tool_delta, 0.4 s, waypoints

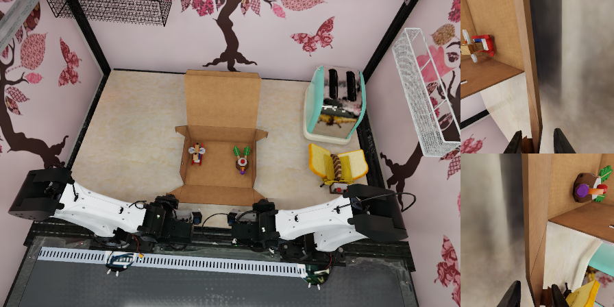R 122 863 297, 4 68 73, -10 -73 68, 28. L -181 862 312, 4 67 74, -18 73 -66, 28. Camera 915, 2 87 50, 100 -2 0

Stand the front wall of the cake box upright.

R500500500500501500492 L501500500500500499492
